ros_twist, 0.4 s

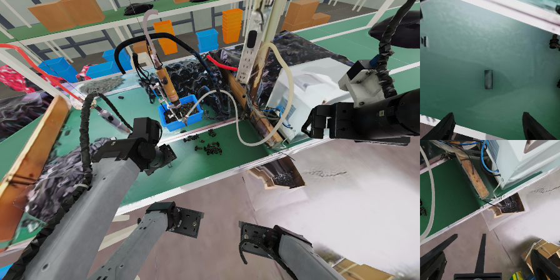R 270 -224 302, 46 -1 -89, 1 -100 2, 93. L 191 264 108, 24 27 -93, 72 -69 -1, 74. Camera 56 1 550, 50 17 -85, 19 -98 -8

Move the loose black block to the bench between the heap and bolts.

right_twist: {linear: {x: 0.000, y: 0.000, z: 0.000}, angular: {x: 0.00, y: 0.00, z: 0.00}}
right_gripper: {position: 0.093}
left_twist: {linear: {x: 0.000, y: 0.000, z: 0.000}, angular: {x: -0.01, y: 0.00, z: -0.02}}
left_gripper: {position: 0.075}
